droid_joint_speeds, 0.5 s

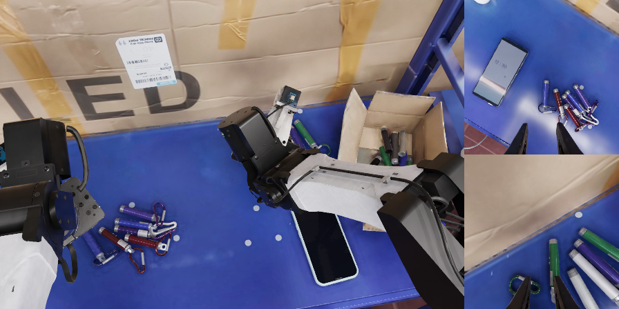R joints 29 114 65 0 33 51, 458 -78 46, 74 -20 -64, -45 -86 -25, 26. L joints -1 80 67 -57 -12 -29, 312 259 156, 35 21 -91, 50 -87 -1, 32. Camera 56 65 748, 47 -9 -88, -20 -98 0

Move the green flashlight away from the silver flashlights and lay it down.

[0.00, 0.00, 0.01, -0.05, 0.00, 0.00, 0.74, 0.00, 0.00, 0.00, 0.00, 0.00, 0.00, 0.66]
